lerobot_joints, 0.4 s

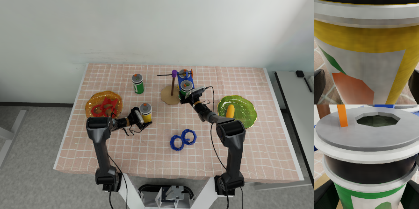R joints 17 123 -63 -14 -42 7, 529 -106 107, 87 42 -27, 44 -90 2, 67. L joints 5 123 -45 71 -63 -17, 381 137 28, 45 -80 -40, -87 -49 -1, 98. Camera -91 41 1034, 49 3 -87, 3 -100 -1
{"right_j1.pos": 17.4, "right_j2.pos": 122.8, "right_j3.pos": -63.0, "right_j4.pos": -14.5, "right_j5.pos": -42.3, "right_j6.pos": 7.2, "right_grip.pos": 66, "left_j1.pos": 5.4, "left_j2.pos": 123.2, "left_j3.pos": -45.4, "left_j4.pos": 70.9, "left_j5.pos": -63.0, "left_j6.pos": -16.9, "left_grip.pos": 96}

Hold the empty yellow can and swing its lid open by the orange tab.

{"right_j1.pos": 17.6, "right_j2.pos": 122.9, "right_j3.pos": -62.7, "right_j4.pos": -13.6, "right_j5.pos": -43.2, "right_j6.pos": 6.4, "right_grip.pos": 86, "left_j1.pos": 5.4, "left_j2.pos": 123.2, "left_j3.pos": -45.4, "left_j4.pos": 70.9, "left_j5.pos": -63.0, "left_j6.pos": -16.9, "left_grip.pos": 41}
